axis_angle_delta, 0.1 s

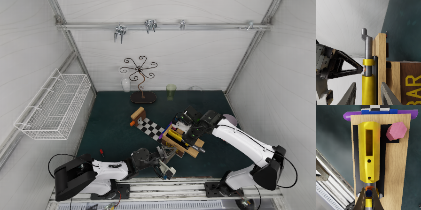R 211 -99 194, 14 20 -97, 79 -62 -1, 9. L 149 -30 174, 36 -93 -9, -10 6 -99, 37. Camera -135 66 887, 64 -2 -76, -2 -100 1

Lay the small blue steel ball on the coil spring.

right position: -0.1 -0.2 -0.1; rotation: -0.47 -0.74 0.48 0.2; gripper: 0.5
left position: 0.0 0.0 0.0; gripper: 3.7
